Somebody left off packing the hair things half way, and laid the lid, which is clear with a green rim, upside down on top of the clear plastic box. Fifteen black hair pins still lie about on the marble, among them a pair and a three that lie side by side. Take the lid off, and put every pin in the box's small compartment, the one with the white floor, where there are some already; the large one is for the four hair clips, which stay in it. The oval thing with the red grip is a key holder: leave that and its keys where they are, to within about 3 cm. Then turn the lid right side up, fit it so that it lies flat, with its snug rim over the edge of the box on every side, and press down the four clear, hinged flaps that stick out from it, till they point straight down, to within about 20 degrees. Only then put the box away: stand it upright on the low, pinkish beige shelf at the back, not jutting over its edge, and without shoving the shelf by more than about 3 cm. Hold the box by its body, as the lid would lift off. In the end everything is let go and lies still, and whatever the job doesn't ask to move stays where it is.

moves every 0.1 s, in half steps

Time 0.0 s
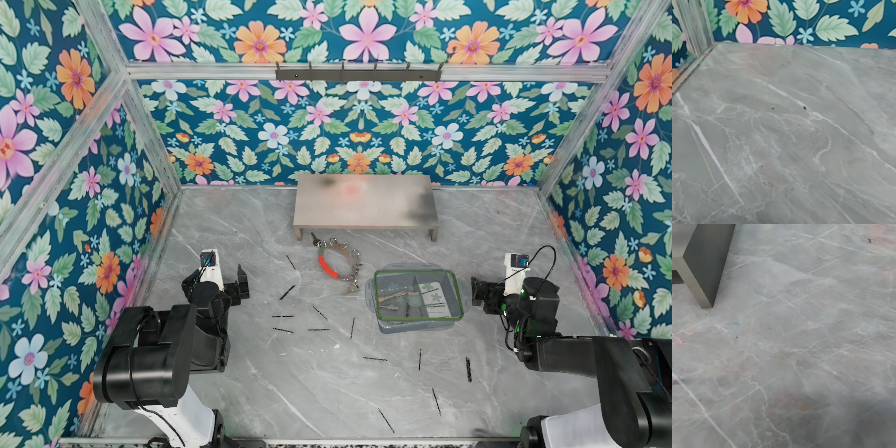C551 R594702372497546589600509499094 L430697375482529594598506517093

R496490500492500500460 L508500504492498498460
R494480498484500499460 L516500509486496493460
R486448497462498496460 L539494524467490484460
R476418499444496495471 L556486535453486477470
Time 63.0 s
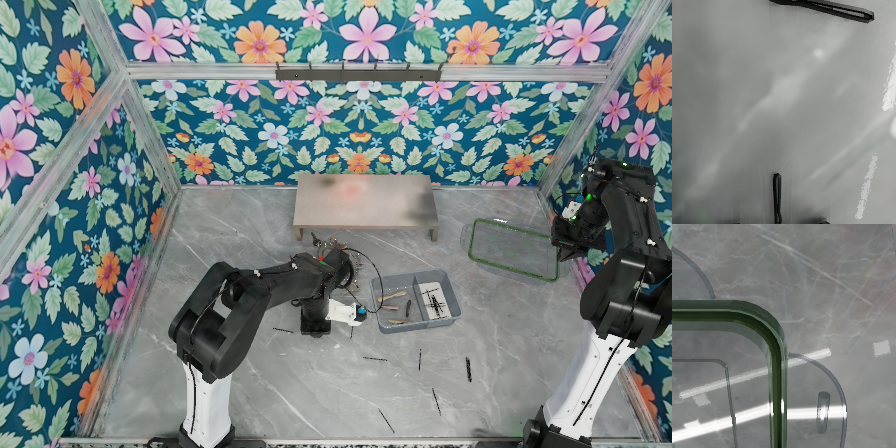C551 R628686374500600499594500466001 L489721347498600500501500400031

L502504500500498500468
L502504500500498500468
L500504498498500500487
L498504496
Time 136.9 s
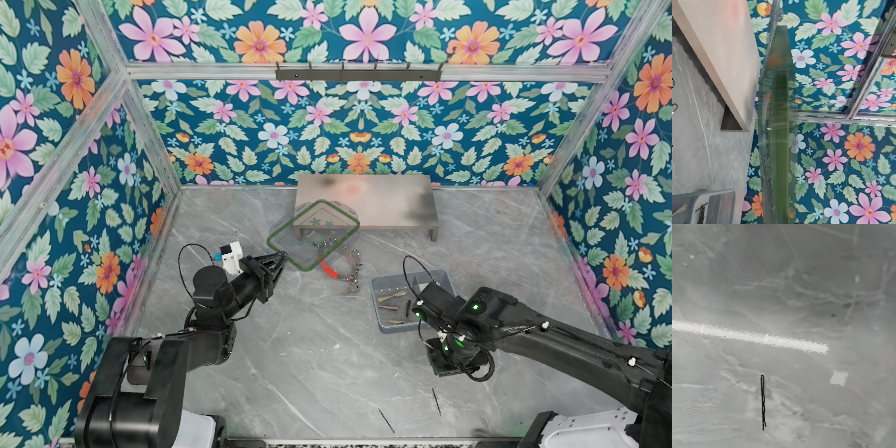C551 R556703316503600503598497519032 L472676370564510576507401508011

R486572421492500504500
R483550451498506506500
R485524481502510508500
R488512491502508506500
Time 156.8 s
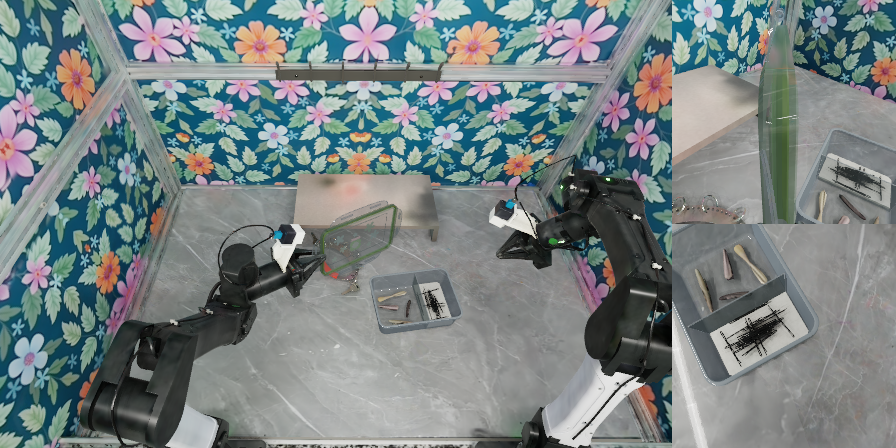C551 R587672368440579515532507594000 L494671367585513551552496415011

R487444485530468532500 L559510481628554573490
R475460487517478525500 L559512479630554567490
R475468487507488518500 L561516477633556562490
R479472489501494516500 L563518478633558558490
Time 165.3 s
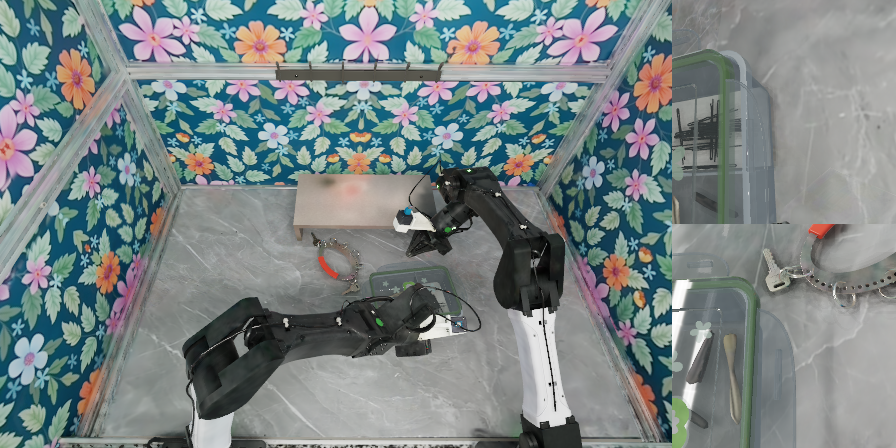C551 R544699386438575478486517598000 L549699338556575534507536407000

R498492494 L501484518504486500500
R498492498 L505482514506492498500
R496492498 L505482512506494498500
R496492498 L505484510506496498500
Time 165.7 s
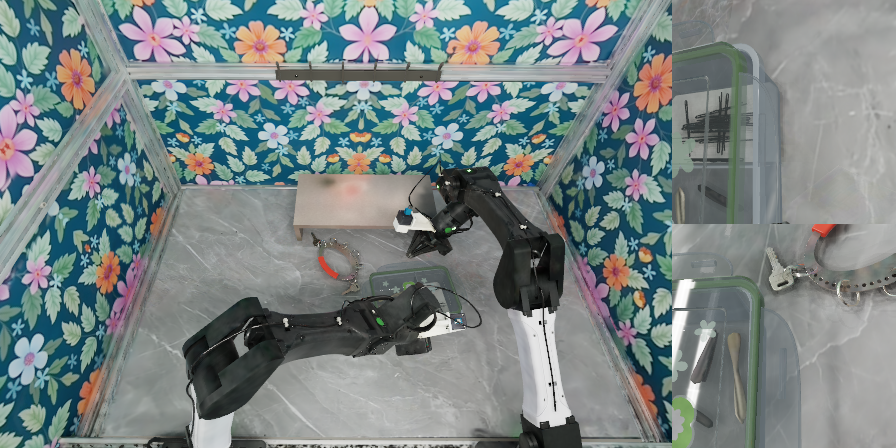C551 R544699386438575478487518597000 L549699339555575536510537408000

R496492500 L506486508
R496494500 L506490504
R496496500 L504494500
hold
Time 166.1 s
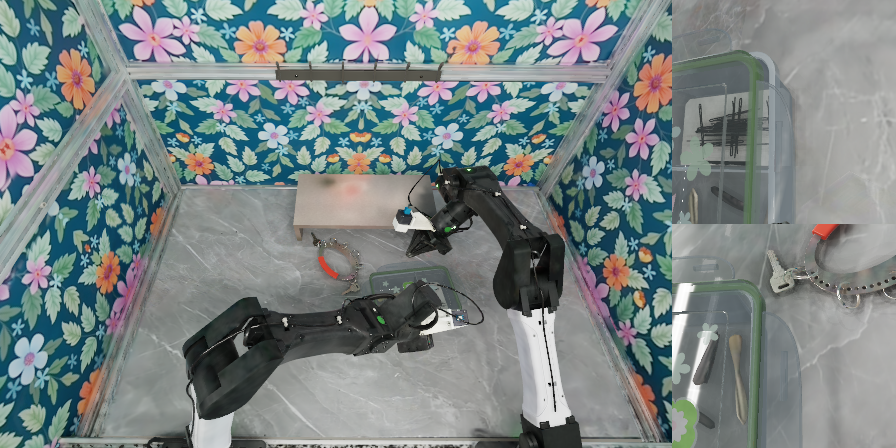C551 R544698385438575478487518597000 L549697340555574538512538408000

hold
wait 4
R500506502
R502514502
R502532502500502500500
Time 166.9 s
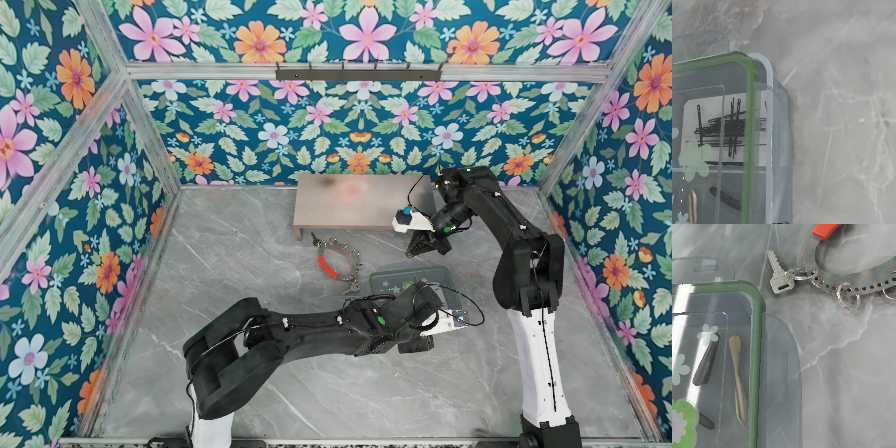C551 R543699385438575477487518597000 L549697340555574538511538408000

R502548502500504500500
R502554498
R502546500
R502530492508502502500 L500506498
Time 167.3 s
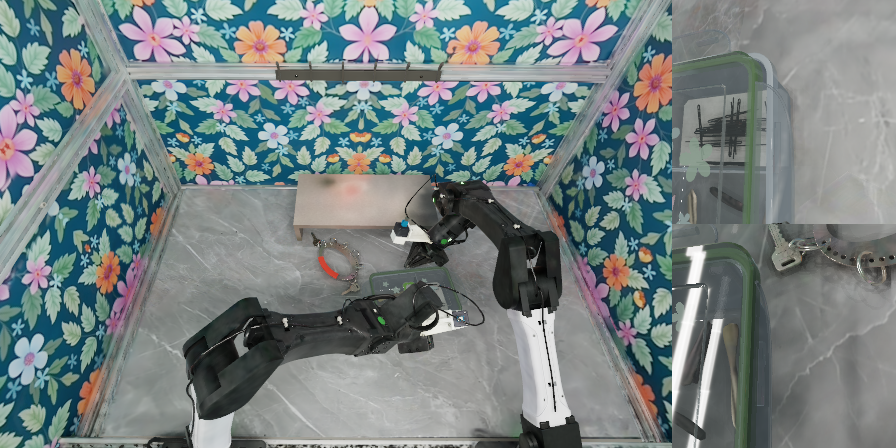C551 R544710383439575474488523596000 L549697340555574538511538408000

R503512482512502503500 L500512496
R503492480514502503500 L498528494500502500500
R503478486514500503500 L498542492
R500476500514500503500 L496556494
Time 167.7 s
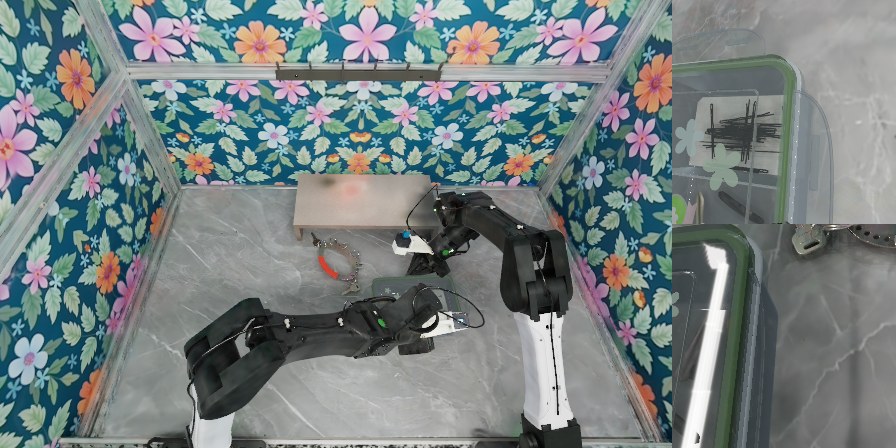C551 R545712378439575475488522597000 L550699339556574538511538408000

R500482504510500503500 L496564496
R500488502508500502500 L496554508
R500488502508500502500 L497544518
R499482514506500502500 L493536524
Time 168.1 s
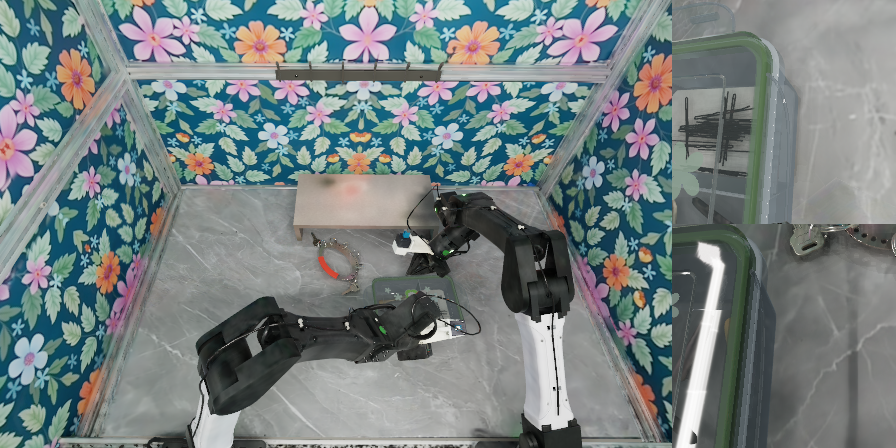C551 R545712378439575476488521597000 L550706339555575537510538408000

R498472528506500502500 L493528524
R510446539508500502500 L491520522
R524434539 L491514516
R545442511506504506500 L494512508
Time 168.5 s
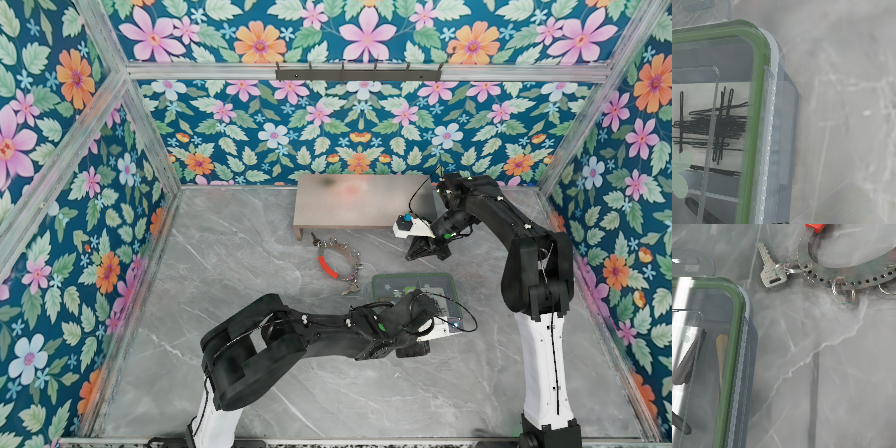C551 R544700386437576484488511599000 L550707341555575537511538408000

R565452488509508511500 L496512506
R585470455521512519500 L494506494
R585458453546514529500 L495500484
R585456453570516538500 L483474473
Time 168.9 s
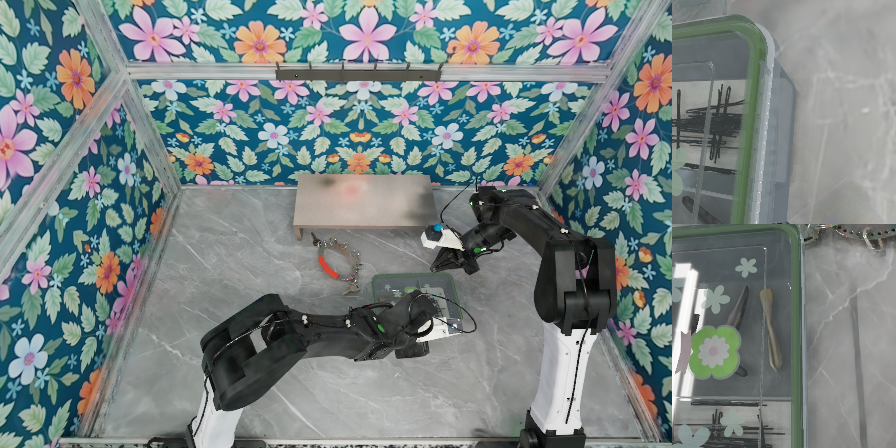C551 R559699374433573491497509600000 L549708341555575537511538408000

R584464463586518543500 L472444468502502498500
R580480470584514539500 L453416477508504494500
R575486478578510534500 L440398493515506491500
R548490499565504526500 L423424524521506489500
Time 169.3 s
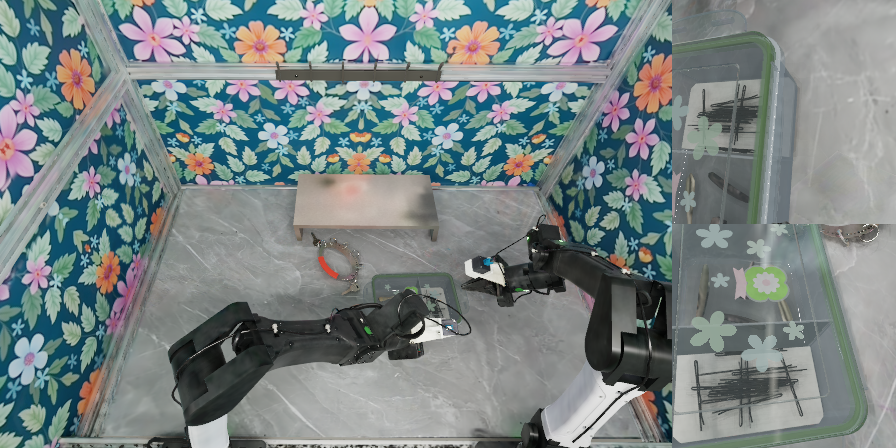C551 R574698363423561521511481597000 L544697338558571539510542410000

R526494505551498519500 L409460545527510491500
R507490512537494512500 L398490564531512490500
R499486514528494510500 L404492573537518484500
R497484510520496509500 L422478570539520478500
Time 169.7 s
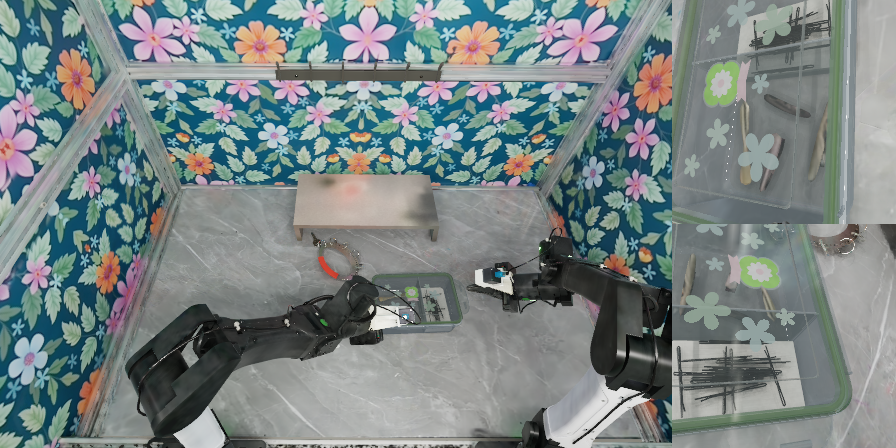C551 R576699364421554528511468594000 L524700349558567546510550414000

R498488506514498509500 L438464567542522474500
R498490504510498507500 L470462542535522478500
R500490502510498507500 L491468524529522482500
R500490502508498506500 L508470506521518485500
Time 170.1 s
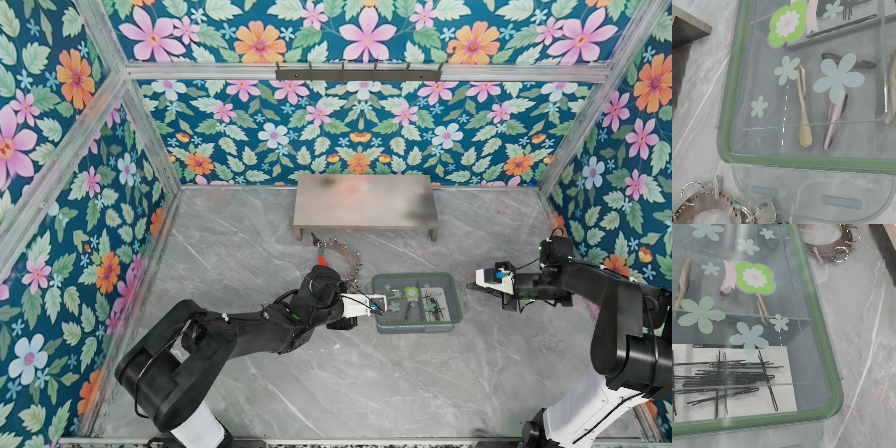C551 R576698364420552530511465593000 L516699357565557551510560421000

R500494500506500504500 L512478495513514489500
R498496500 L508488492508510492500
L504494492504508494500
L502496492502506496500
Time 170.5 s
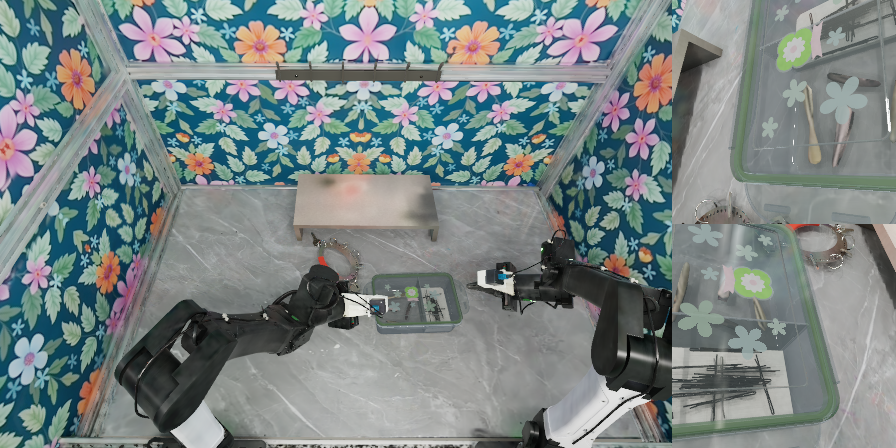C551 R576697364419550531512463592000 L517697357569553550509563423000

L502498492
L500498494
hold
hold
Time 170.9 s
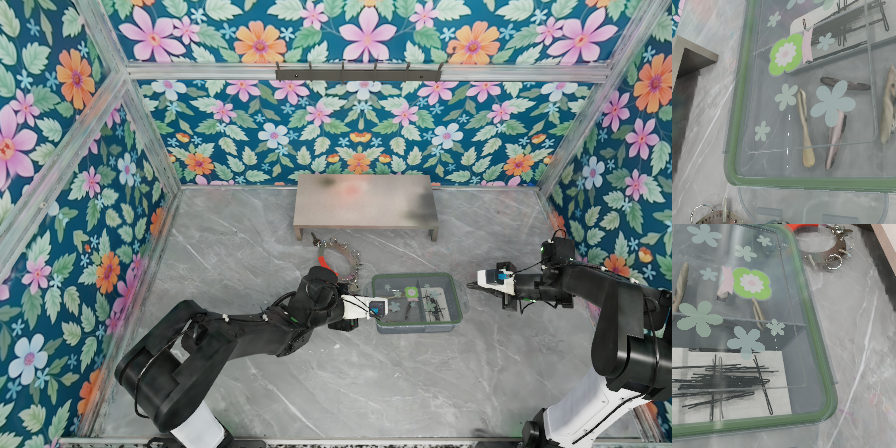C551 R576697364419549531512462592000 L517698356570552549508563423000

L500496502
L500496502
hold
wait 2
R502506496498504500500 L498504504500502500500
